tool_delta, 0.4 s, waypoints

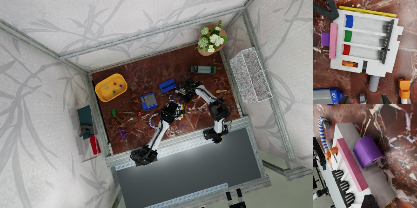R 197 1339 76, -57 63 -54, 46 78 42, 0. L 103 1245 -10, 19 98 8, 19 4 -98, 35. Camera 1378, 0 100 5, 100 0 0

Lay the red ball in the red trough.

R502502500498500499500 L398413422517503442501
